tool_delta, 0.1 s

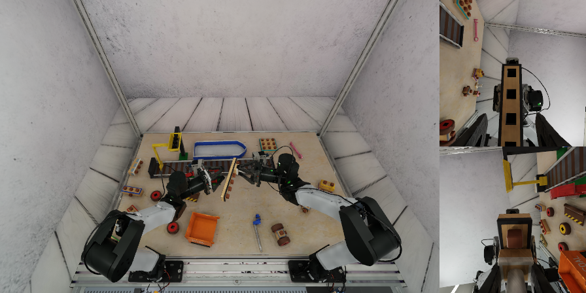R 73 646 440, -96 10 28, 8 99 -9, 30. L 2 649 425, 88 -2 47, -6 -99 9, 53. Camera 880, -1 75 66, 100 1 0

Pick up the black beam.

R502496500501501499470 L499505500498500502499
